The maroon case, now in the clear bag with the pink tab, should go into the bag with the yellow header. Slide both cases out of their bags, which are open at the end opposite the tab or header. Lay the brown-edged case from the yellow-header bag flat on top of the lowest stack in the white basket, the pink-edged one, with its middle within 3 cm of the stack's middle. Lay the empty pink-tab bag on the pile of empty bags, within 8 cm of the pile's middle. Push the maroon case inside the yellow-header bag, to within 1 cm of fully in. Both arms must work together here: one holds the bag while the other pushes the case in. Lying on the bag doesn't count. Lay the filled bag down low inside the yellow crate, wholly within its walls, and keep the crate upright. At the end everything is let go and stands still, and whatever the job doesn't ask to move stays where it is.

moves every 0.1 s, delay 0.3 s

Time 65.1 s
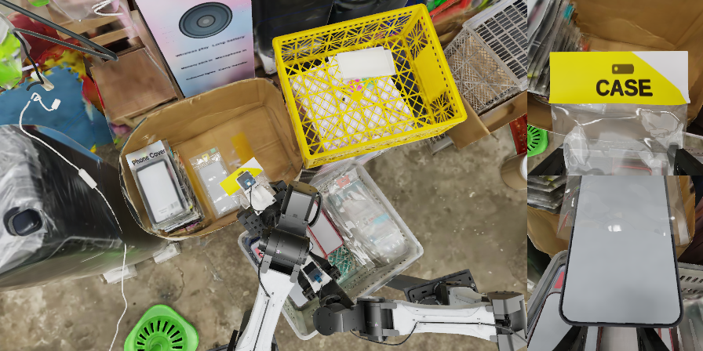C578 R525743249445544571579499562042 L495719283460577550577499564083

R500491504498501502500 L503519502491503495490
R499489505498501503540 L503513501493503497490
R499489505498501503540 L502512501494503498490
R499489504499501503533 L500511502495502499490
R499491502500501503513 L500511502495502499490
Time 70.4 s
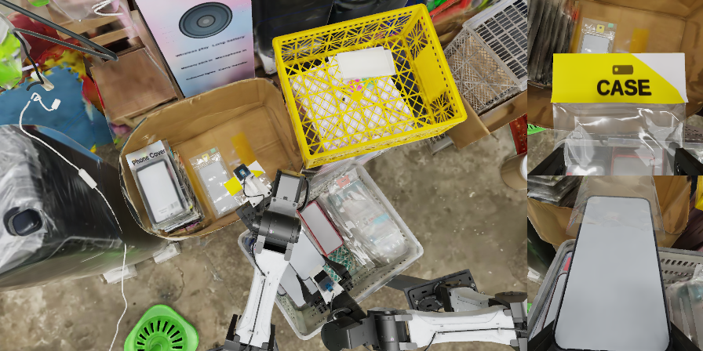C578 R532738241447550568579501561076 L496729284471589536579501562083

R528520473500501494490 L500500502
R528520475500502494490 L503502498
R528520501497504491490 L506504494497502498490
R527519525494505488490 L506504493496502498490
R525518539493505487490 L505504494496502498490
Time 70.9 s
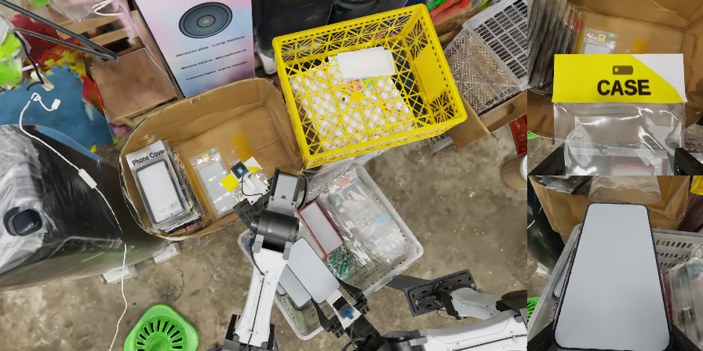C578 R540738227444549567578504562076 L494727286468586539578500563083

R523520540490503486490 L504507494495501496490
R520524533489499484490 L503509496493501495490
R517527528488497483490 L503510498493501495490
R511525517490495484490 L501510500494500496490
R509524511491494485490 L500514500494500497490
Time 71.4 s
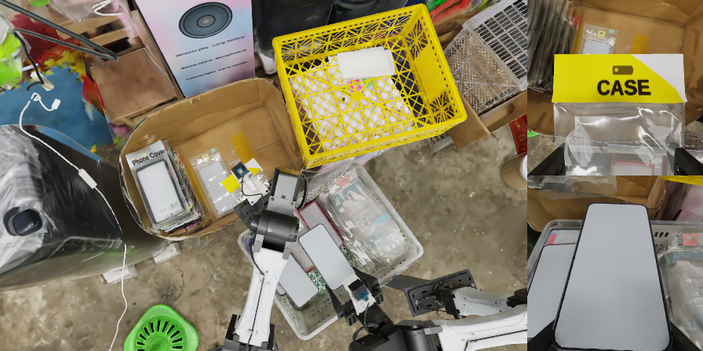C578 R550739237452555568584506554076 L495728285470588537578500562083

R508524509491494486490 L501515500494500497490
R509522511492496487490 L500514501494500497490
R509520509492496488490 L500514501494500498490
R507519506493496489490 L500514502494500498490
R506518504493495490490 L500511502495501498490
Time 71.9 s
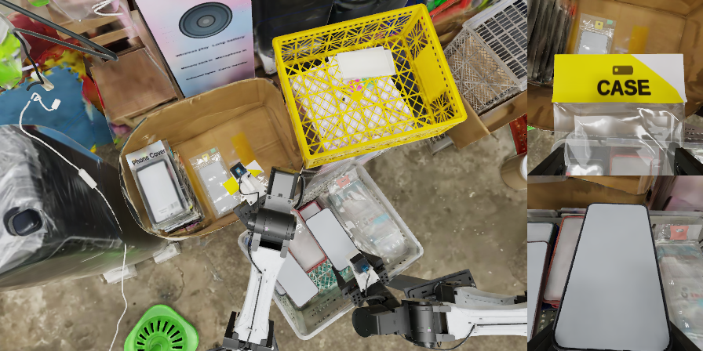C578 R554741247458565563585504552076 L496729285475590535578498562083

R505516504494496491490 L500509502496501498490
R505515504494496491490 L500509502496501499490
R505515504494496492490 L500509502496500499490
R504515503494496492490 L500509502496500499490
R503514500495496493490 L500509502496500499490
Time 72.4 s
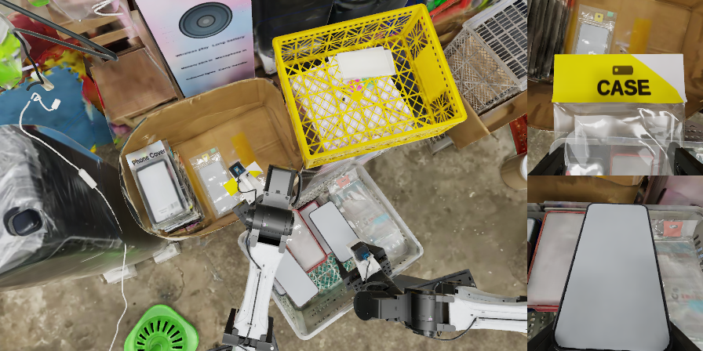C578 R557743251461570560585503552076 L496731284477592531578498563083

R502514498495496493490 L499509502497500499490
R501513497495496493490 L499508502
R501513497496497494490 L499508502
R501513497496497494490 L500508502
R500512497496497494490 L500506501
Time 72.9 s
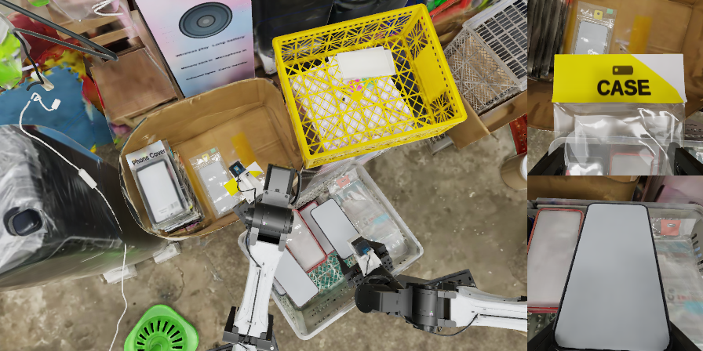C578 R558743253462572559585502552076 L496732285478593530578498563083

R501511498497497494490 L500503500
R500509499498498495490
R499506499499499497490
R498503499
R498499500
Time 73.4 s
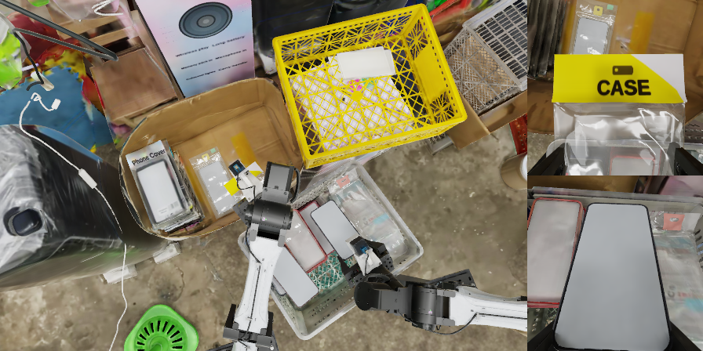C578 R558745252464575556584500554076 L496734285478593528578499563083

R499498501
R499498500
R499498500
R499498500
R499498501
R499498501
R499498500
R499498500
R499498500
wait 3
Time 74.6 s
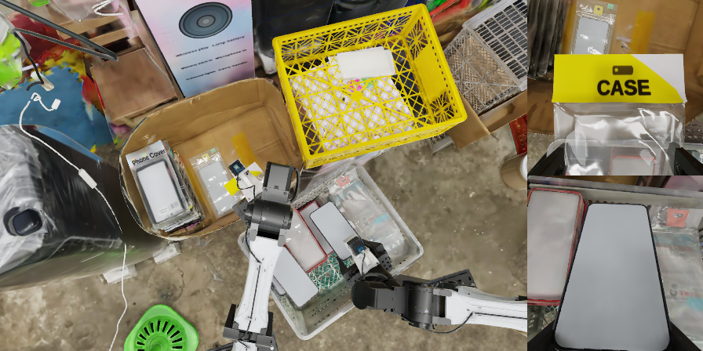C578 R558747252465576555584499555076 L496734285478593528578500562083

hold
R500512502498500499490
R499524502497499498490
R498536502496499498490
R498546501495498497490
R497547500496497498490
R495544500497497500490
R493542500498497501490
R493541501498498502490
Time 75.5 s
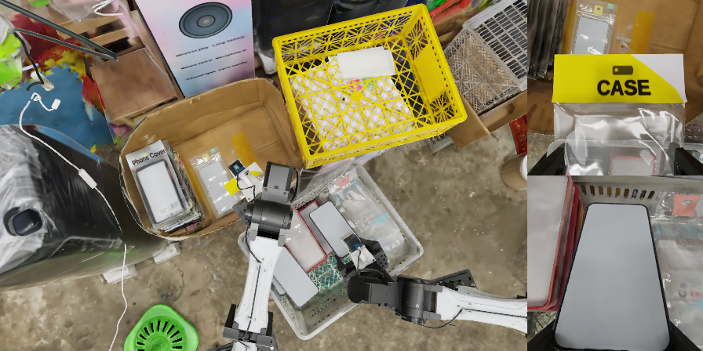C578 R559755253468578554584498554076 L496734285478593528578500562083

R493540501498498502490
R494537501498498502490
R494528501498498502490
R495524500499498502490
R496522500499498502490
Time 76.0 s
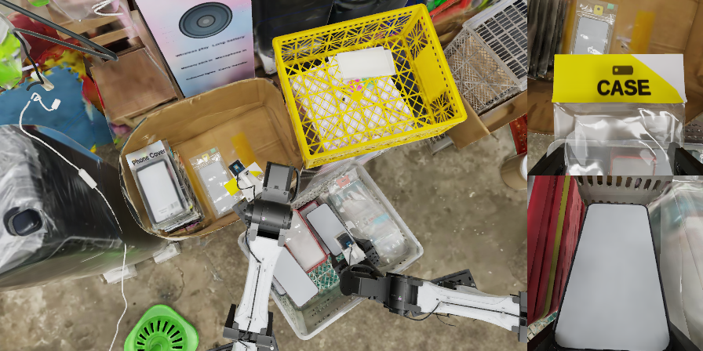C578 R558771254469579553584497554076 L496734285478593528578500562083

R499522500
R499521500
R500518500
R500515499
R500514499
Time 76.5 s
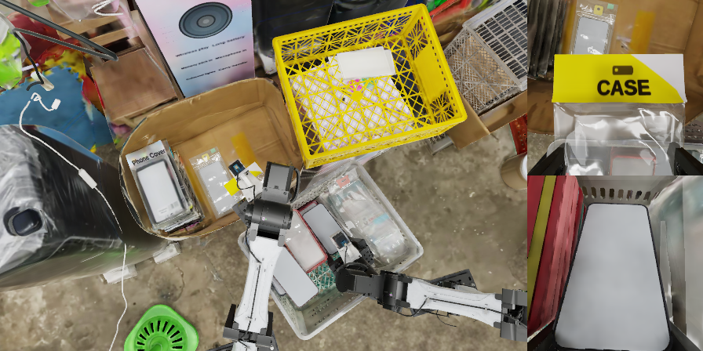C578 R556778254467579553584499554076 L496734285478593528578500562083

R501515499
R501516499
R501515498
R501512498
R501510497
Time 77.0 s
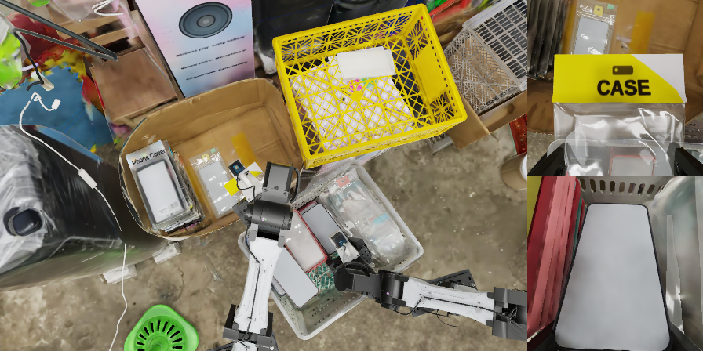C578 R556782255467578553584499554076 L496734285478593528578499562083

R501509497498498500490
R501509497498498500490
R501509497498498500490
R501507497498498500490
R501504498
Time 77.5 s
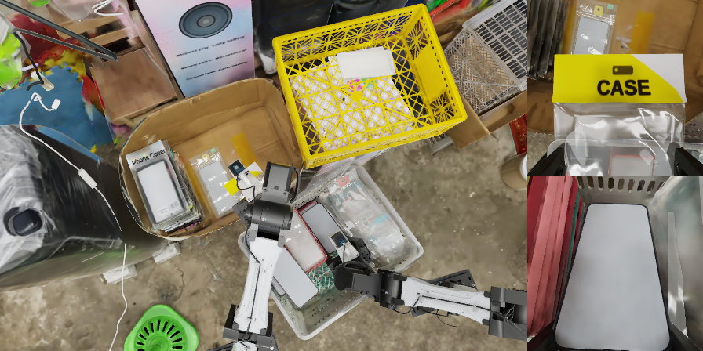C578 R556783255467578553584499554076 L496734285478593528578499562083

R501502499
hold
hold
hold
R502500501
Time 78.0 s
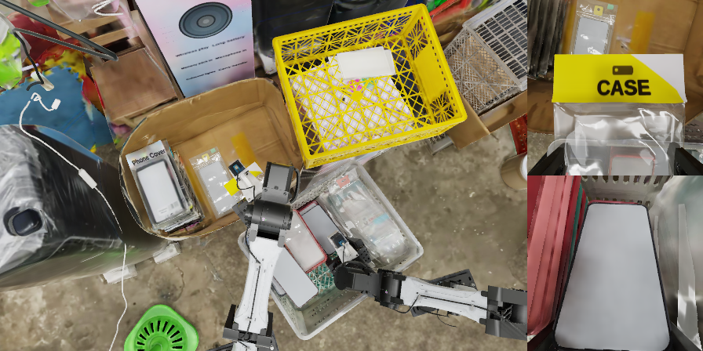C578 R556785254466579551583500556076 L496734285478593528578499562083

R502500501
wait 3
R501499500500500499514
R501499500500500499507
hold
hold
R498499500
R498499500
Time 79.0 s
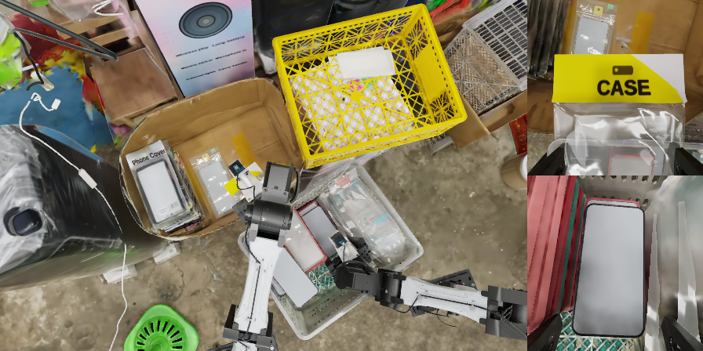C578 R557785254467579551583499556083 L496734285478593528578499562083

R499499500
R501491496
R504483493
R505463492
R505446492
R505436494
R508437494
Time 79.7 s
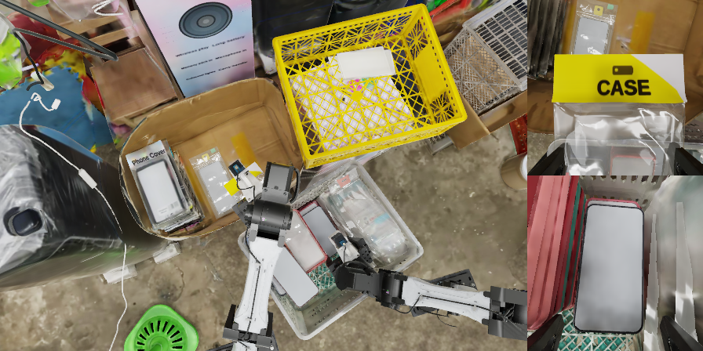C578 R557783254466579551583500556082 L496734285478593528578499562083

R510439494501501497500
R511440494501501496500
R505450481503501498500
R499459470505501499500
R494480462506501500500
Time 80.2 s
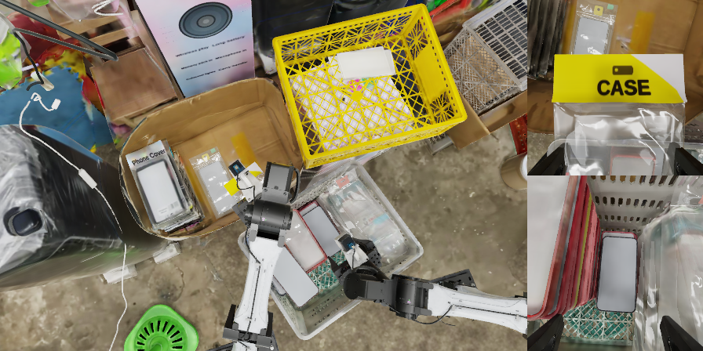C578 R555758252463578550582503556082 L496734285478593528578499562083

R490494464508503500500
R488504469509505501500
R492503482507505502500
R489498482507505505513
R485494479508505507513
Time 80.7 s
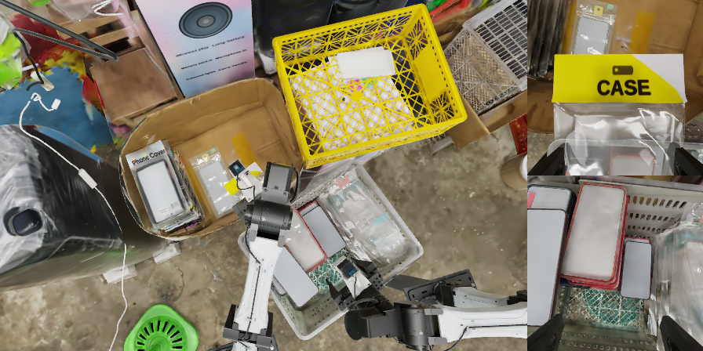C578 R550746237458575551579502561082 L496734285478593528578499562083

R481495472509504507507
R485498477508503505500
R489497485507504505500
R491494488507504505500
R491494488507504505500
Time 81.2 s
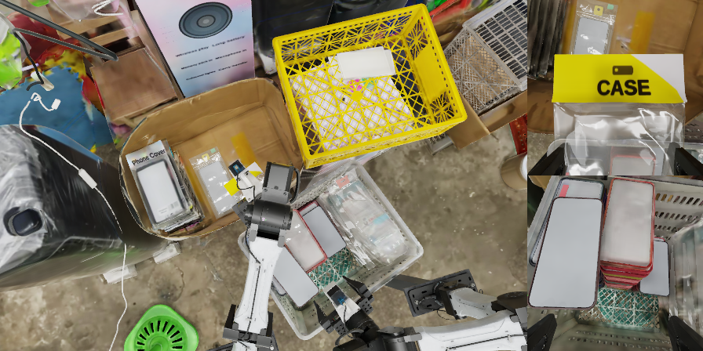C578 R544748225456570556579501561094 L496734285478593528578499562083

R492496487506503504500
R495497491506503503500
R496496494506503503500
R497496495506502503500
R496496495505502502500
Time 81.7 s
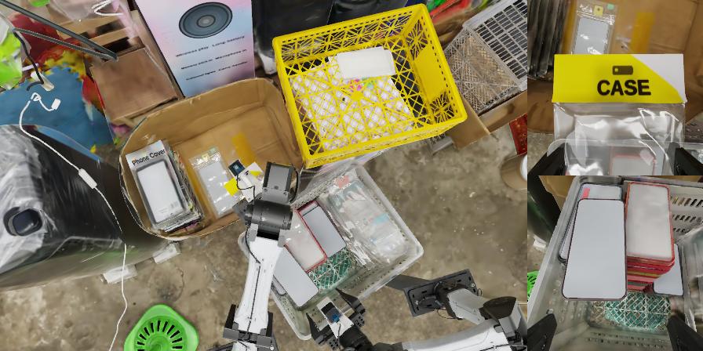C578 R539748219453566559580502560094 L496734285478593528578499562083

R496497494505502502500
R495497494505501502500
R498497496505501501500
R500497499505501501500
R500496500504502501500
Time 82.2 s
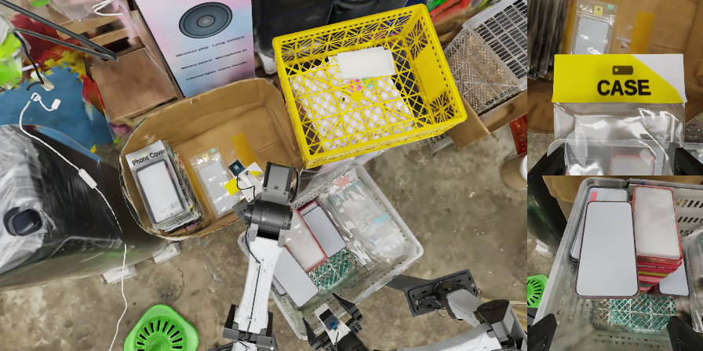C578 R537748216452563561580503560094 L496734285478593528578499562083

R500496501504502501500
R500497501504501501500
R501497501504501500500
R501498500503501500500
hold
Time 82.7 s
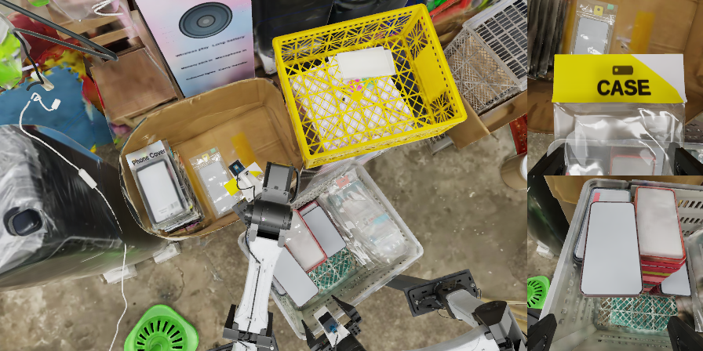C578 R537748215452562562580503559094 L496734285478593528578499562083

hold
hold
hold
hold
hold
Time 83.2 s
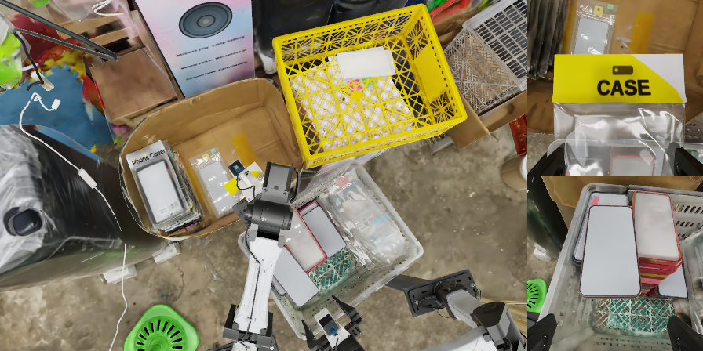C578 R537748215452560564581501559094 L496734285478593528578499562083

R493508506500499501500
R489515511500498502500
R488517511
R488518513
R487514510499497502500
R488515509499497502500
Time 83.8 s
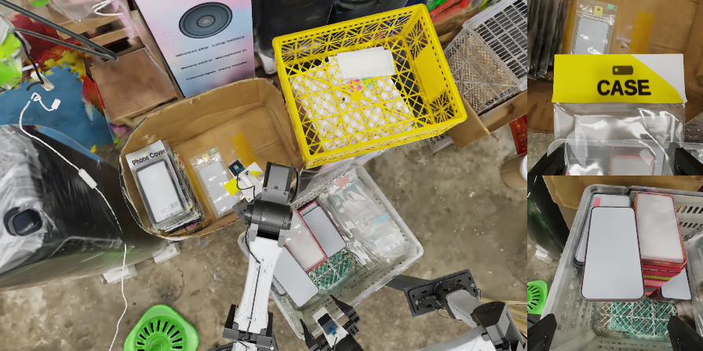C578 R536750216452559564581502559094 L496734285478593528578499562083

R490517508499496501500
R490513505498496501500
R492511503498497501500
R493510503498497500500
R494512504498498499500
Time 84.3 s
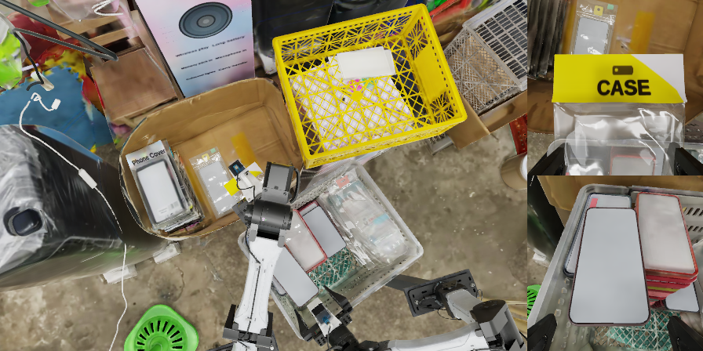C578 R533754221450557565580502560094 L496734285478593528578499562083

R494514505498498498500
R494515505498498498500
R496514503497497498500
R498512501497497498500
R499511500497497498500
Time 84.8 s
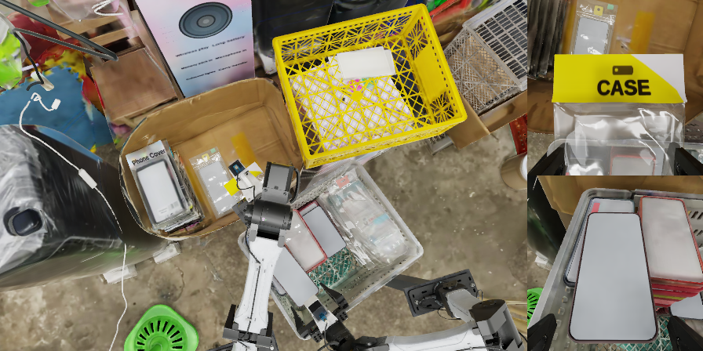C578 R530755222449556565580504560094 L496734285478593528578499562083

R499509499497498498500
R499509500497498499500
R500509500498498499500
R500508500
R499504500
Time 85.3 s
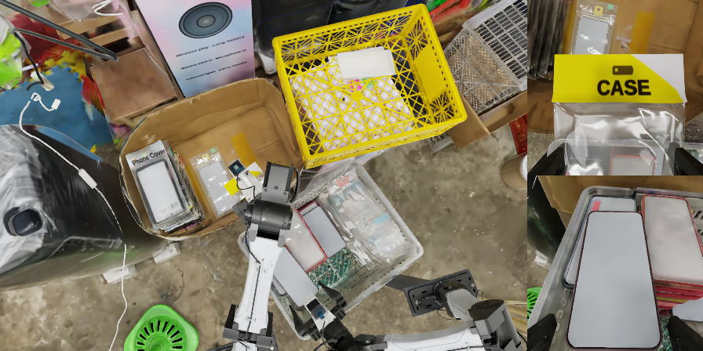C578 R530756223448557564579504561094 L496734285478593528578499562083

R498500499
hold
hold
hold
hold
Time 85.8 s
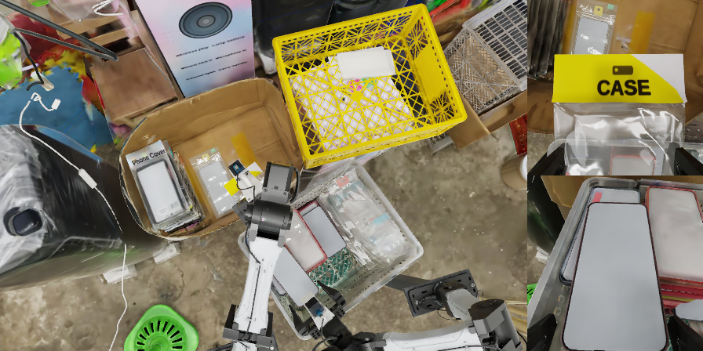C578 R529758223448558563578504562094 L496734285478593528578499562083

R501500500500500499491
R501500500500500499491
R501500500500500499482
R501500500500500500482
R501500500500500500482
R501500501500500500482
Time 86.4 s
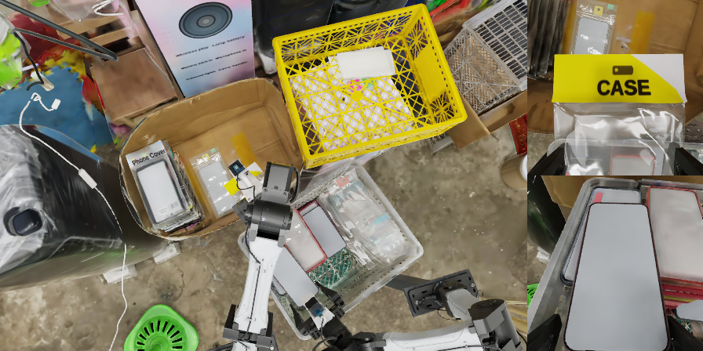C578 R529758223448558562578504562083 L496734285478593528578499562083

R501500501500500500482
R501500500500500499491
R501500500500500500491
R502489501500500500491
R503479501
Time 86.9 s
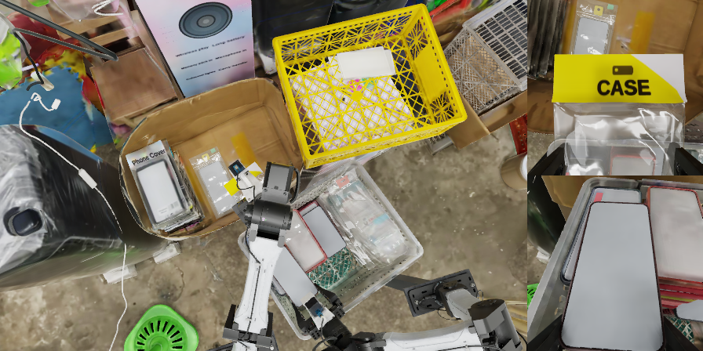C578 R529758223448558562578504562074 L496734285478593528578499562083

R511470501501501499490
R518462500503501500490
R525458500504501501490
R530458500505502502490
R530459502506503503490
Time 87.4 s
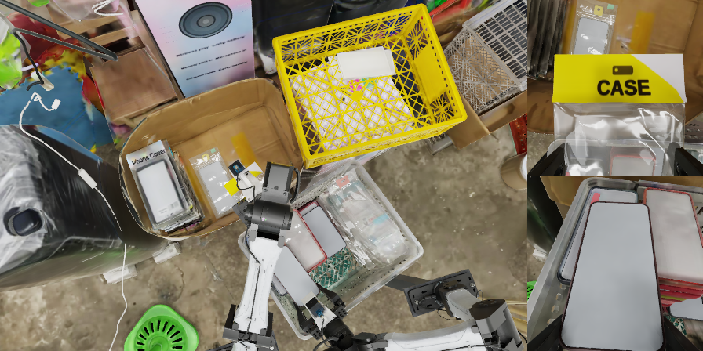C578 R531756223450559563578501562074 L496734285478593528578499562083

R530460505506504503490
R519466509506504503490
R510472510504503504490
R502477510504502504490
R499480510503502504490
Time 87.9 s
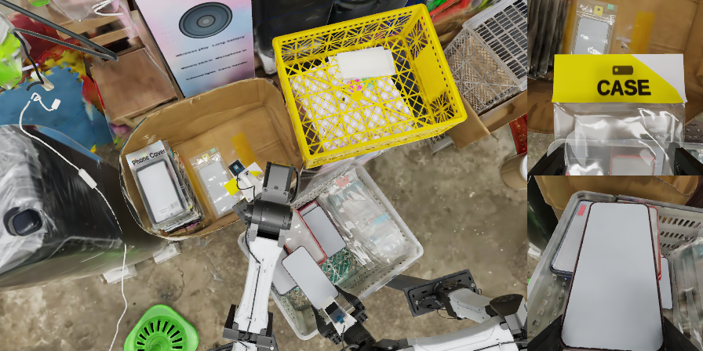C578 R542745223451558565578497562074 L496734285478593528578499562083

R498480512503502504490
R498479511503502504490
R498479507502501505490
R497480504502501505490
R497481503501501506490
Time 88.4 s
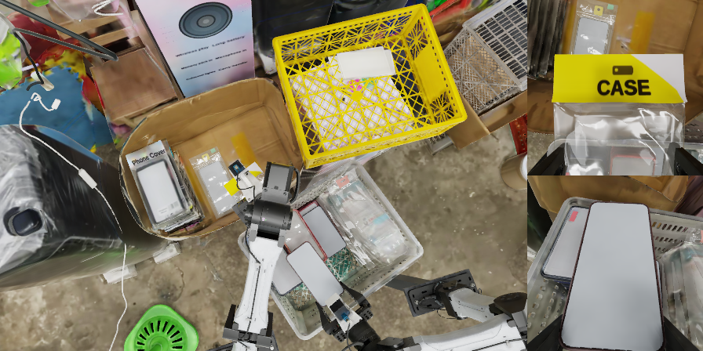C578 R543743226453558566579495561074 L496734285478593528578499562083

R497482503501501506490
R497482503501501505490
R497483502501501506490
R497484502501501505490
R499489502501501504490
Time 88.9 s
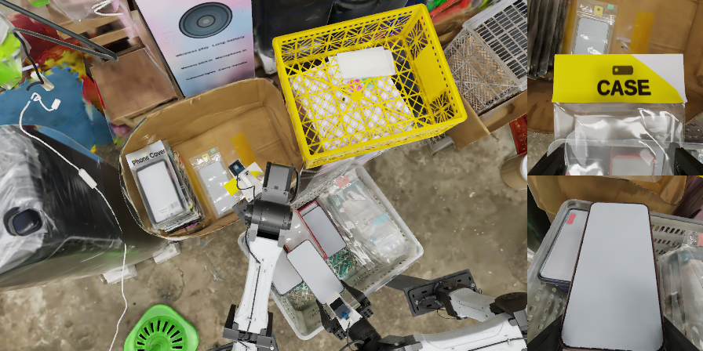C578 R543742227452557567579494561074 L496734285478593528578499562083

R499494502
R499498501
hold
hold
hold
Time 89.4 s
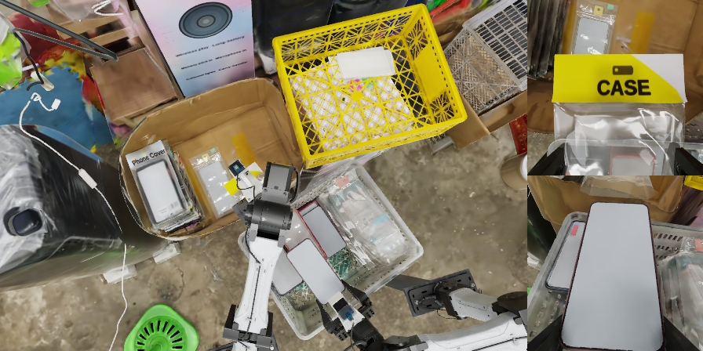C578 R543737227450555567580498561074 L496734285478593528578499562083

hold
R500497502499498501490
R500492504497496503490
R498492506497496503490
R497498504497496501490
R494508502498496498490
R493514500498496496490
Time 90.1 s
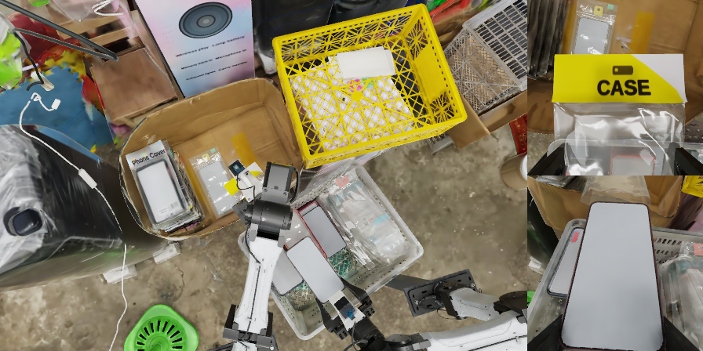C578 R542734229448553567580501561074 L496734285478593528578499562083

R494515500498496496490
R493516500498497496490
R493517500498497496490
R494516498497497496490
R495517496497496496490
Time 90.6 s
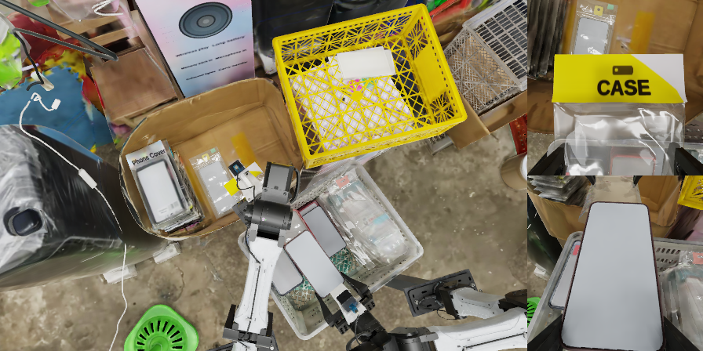C578 R541731232446551567579503561074 L496734285478593528578499562083

R496518495497496495490
R496517494498497495490
R497517494498497495490
R497517494498497496490
R498515495498497496490
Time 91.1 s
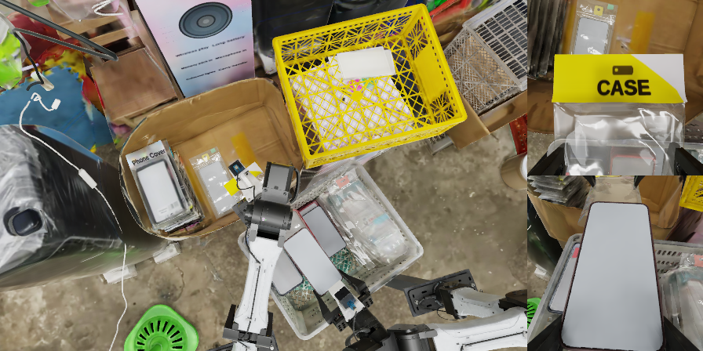C578 R540731234446551567579503561074 L496734285478593528578499562083

R499511496498498497490
R499505497
R499504498
R499504498
R500504498
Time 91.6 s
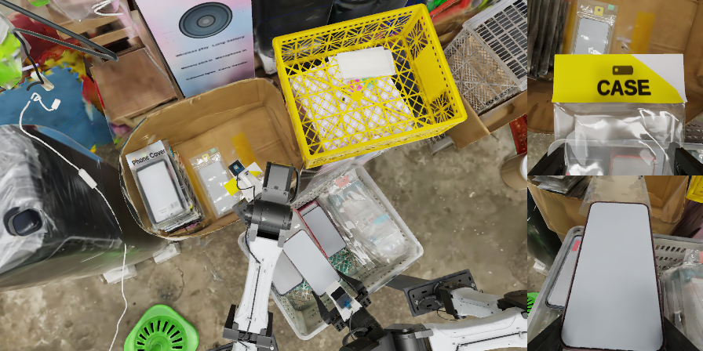C578 R540734233446553565578502563074 L495734285478593528578500562083

R500502499
R502498501
R503497502
R503497503
R502497502
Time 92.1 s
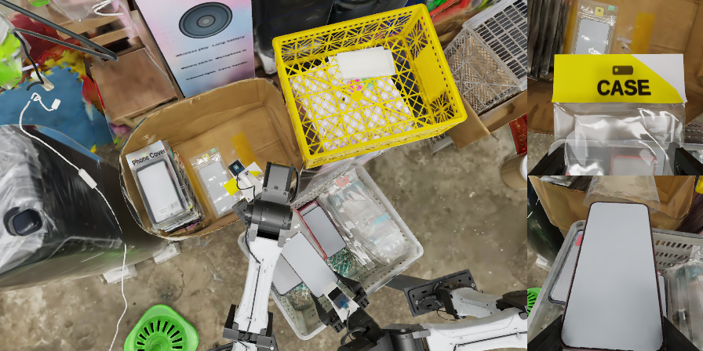C578 R539736232446556563577502564074 L495734285477593528578500562083

R502496502
R502497502
R502500503
R502503504502502502490
R501505504502502502490
R501507503502501502490
R500507503502500502490 L500501498
R499507504502500503490 L500501497
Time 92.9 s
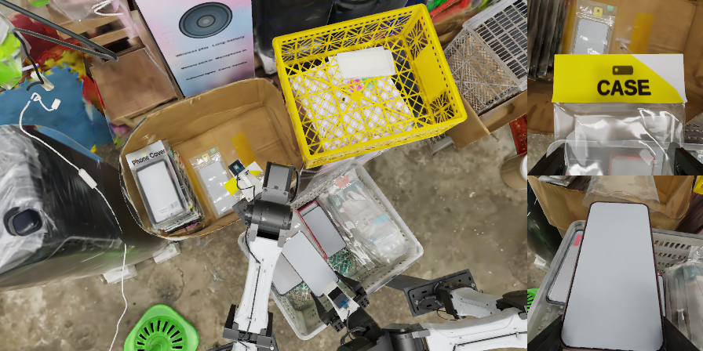C578 R539736232446555564577501564074 L496734285478593529578499562083

R498508504503500503490 L500501497
R497509504503500504490 L500501497
R496508505503500503490 L500501497
R496507505503500503490 L501501497
R497501504498500500490 L502501497
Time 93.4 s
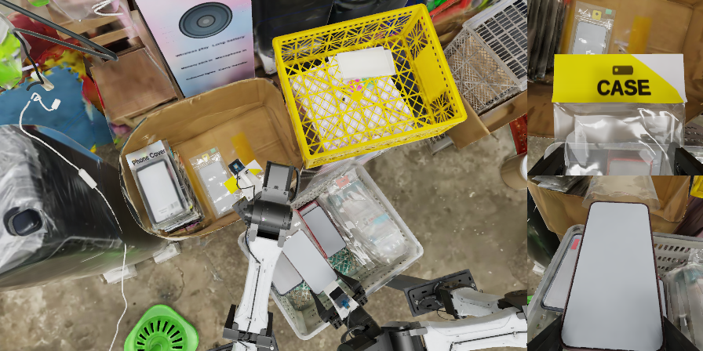C578 R539739233445550567578502563074 L495733286478593530578498563083

R497495503494499498490 L502501497
R497490503490499496490 L502501499
R496487502488499495490
R495489503490500494490
R494491505493501493490
